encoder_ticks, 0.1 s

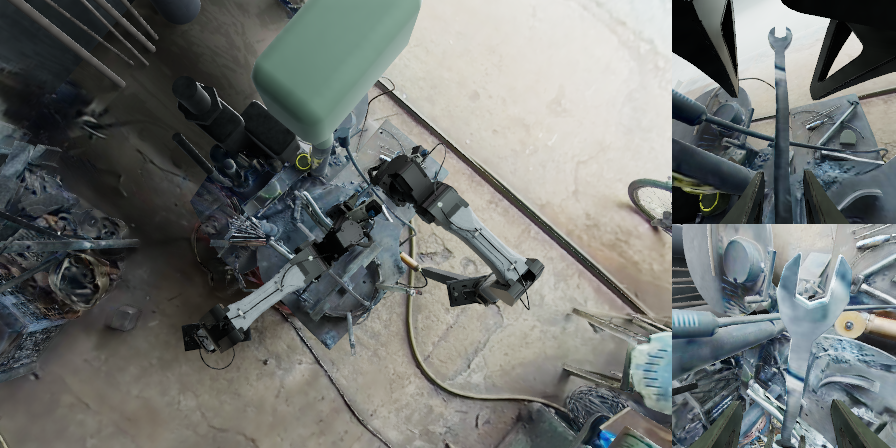R joints 37 104 103 -56 -4 83, 363 -136 1040, 40 38 -83, -59 -59 -55, 67. L joints -63 118 103 -20 -21 11, 320 -74 1023, 66 -52 -54, -74 -57 -36, 30. Camera 212 0 2073, 5 0 -100, -16 -99 -1
2466,3232,3224,1413,2006,2994,67,1329,3396,3223,1823,1811,2177,30

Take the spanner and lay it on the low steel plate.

2466,3263,3224,1416,2004,2995,68,1329,3396,3223,1823,1811,2177,14
